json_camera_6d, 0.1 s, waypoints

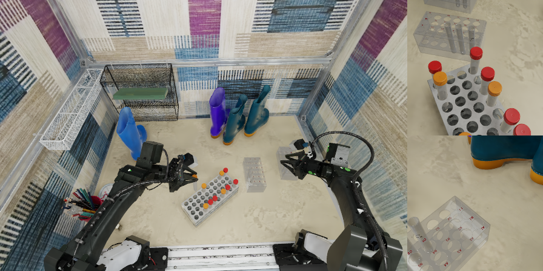R 340 100 799, -59 -16 79, 72 -55 42, 35. L -35 150 706, 85 18 50, 21 75 -63, 20. Camera 887, -1 -63 -78
{"right": {"position": [0.340, 0.100, 0.799], "rotation": [-0.370, -0.817, -0.442, 0.719, -0.554, 0.421], "gripper": 0.035}, "left": {"position": [-0.035, 0.150, 0.706], "rotation": [0.487, -0.638, -0.596, 0.212, 0.748, -0.629], "gripper": 0.020}}

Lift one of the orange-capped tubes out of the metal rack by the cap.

{"right": {"position": [0.282, 0.075, 0.767], "rotation": [-0.425, -0.743, -0.518, 0.540, -0.667, 0.514], "gripper": 0.036}, "left": {"position": [-0.031, 0.126, 0.697], "rotation": [0.486, -0.631, -0.604, 0.199, 0.753, -0.627], "gripper": 0.017}}
